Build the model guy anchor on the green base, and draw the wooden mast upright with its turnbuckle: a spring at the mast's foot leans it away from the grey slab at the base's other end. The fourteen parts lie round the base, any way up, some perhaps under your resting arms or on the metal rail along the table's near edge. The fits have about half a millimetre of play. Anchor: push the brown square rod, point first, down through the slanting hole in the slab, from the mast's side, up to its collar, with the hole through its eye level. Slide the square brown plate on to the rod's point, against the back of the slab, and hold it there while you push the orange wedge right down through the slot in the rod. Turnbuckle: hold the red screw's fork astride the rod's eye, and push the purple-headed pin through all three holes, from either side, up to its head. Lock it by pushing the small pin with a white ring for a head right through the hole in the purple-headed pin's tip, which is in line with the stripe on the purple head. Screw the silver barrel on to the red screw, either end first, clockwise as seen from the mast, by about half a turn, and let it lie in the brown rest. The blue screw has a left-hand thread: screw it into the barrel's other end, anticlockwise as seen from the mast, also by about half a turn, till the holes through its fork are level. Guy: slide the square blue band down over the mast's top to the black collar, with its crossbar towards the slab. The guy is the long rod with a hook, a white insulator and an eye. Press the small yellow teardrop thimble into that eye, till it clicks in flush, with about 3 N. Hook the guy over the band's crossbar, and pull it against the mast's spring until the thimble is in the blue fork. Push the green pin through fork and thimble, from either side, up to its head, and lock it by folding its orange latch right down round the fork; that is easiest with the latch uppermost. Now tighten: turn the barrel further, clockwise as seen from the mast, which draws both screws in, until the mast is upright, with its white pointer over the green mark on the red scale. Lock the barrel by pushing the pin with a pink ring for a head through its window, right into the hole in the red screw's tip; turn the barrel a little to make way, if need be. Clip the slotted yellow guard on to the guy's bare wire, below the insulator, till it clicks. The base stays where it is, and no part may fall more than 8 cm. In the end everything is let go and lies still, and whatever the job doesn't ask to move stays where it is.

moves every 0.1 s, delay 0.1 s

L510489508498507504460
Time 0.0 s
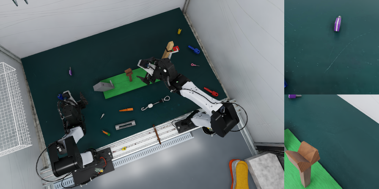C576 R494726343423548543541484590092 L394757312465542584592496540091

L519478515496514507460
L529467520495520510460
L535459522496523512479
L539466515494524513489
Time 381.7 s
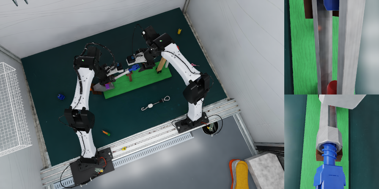C576 R489726345444581484464494593052 L457739333545589504530489405028

R501503500499499499460 L500502501
R501503500499499499474 L499502501
R501503500499499499475 L500502501
R501503500499499499475 L499502501
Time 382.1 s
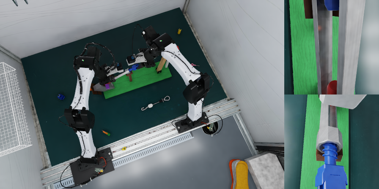C576 R489726345444581484464493593026 L457739333545589504530489405028

R501503500 L499502501
R501503499 L500502501
R501502499
R501503499
R501502499
R501502499
R501502499
R501502499
R501502499
R501502499
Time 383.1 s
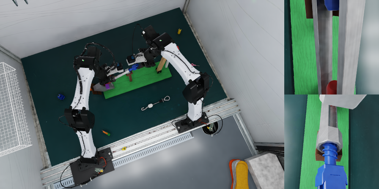C576 R489726345444581483463494593026 L457740333545589504530489405028

R501502499
R501502499
R501502499
R501502499
R501502499
R501502499
R501502499
R501502499
R501502499
R501502499
R501502499
R501501499
R501502499
R501501499
R501502499
R501502499
R500501498498502497490
R499501497496504495490
R498500496494506493490
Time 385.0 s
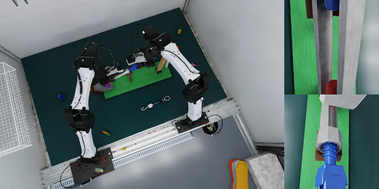C576 R489726346445581483463494593026 L457740334545589504530489405028

R499500497494508492490
R498500496494509491490
R497500496495508491490
R497500496496506493490
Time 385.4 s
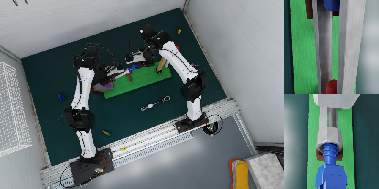C576 R489726345449584481468502595026 L457740334545589504530489405028

R497501497498504495490
R497502497499503497490
R497502498
R497502498
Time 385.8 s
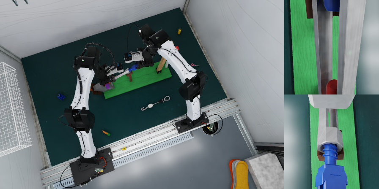C576 R489725345451585480472506596026 L457740334545589504530489405028

R497502498
R497502498
R497502498
R496502498
R497502498
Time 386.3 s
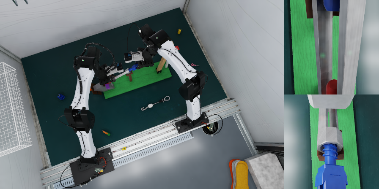C576 R489725345451585480473507596026 L457740334545589504530489405028

R497502499
R497502499
R497502499
R497502499
R497501499
R497502499
R497502499
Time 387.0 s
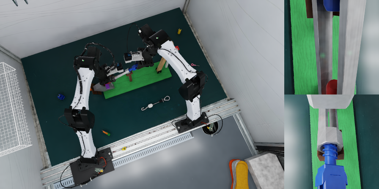C576 R489725345452585480473507596026 L457740334545589504530489405028

R497502499
R497502499
R497502499507496502490
R496502499513493504490
R496502500518491506490
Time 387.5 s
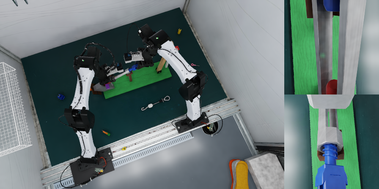C576 R489725345451585481473505596026 L457740334545589504530489405028

R495502500521489507490
R495501501522488508490
R494501501523487508490
R494501501523487508490
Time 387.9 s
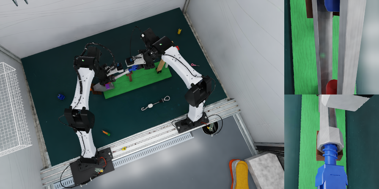C576 R489725345446584492466487593026 L457740334545589504530489405028

R494501500523487508490
R494501500521488507490
R494501500520488506490
R494500500516490505490
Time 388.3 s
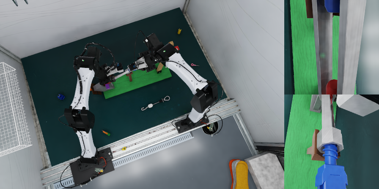C576 R489726345440580503459466585026 L457740334545589504530489405028

R494500499513492504490
R495501499509494503490
R496501497506496502490
R496501497504496501490
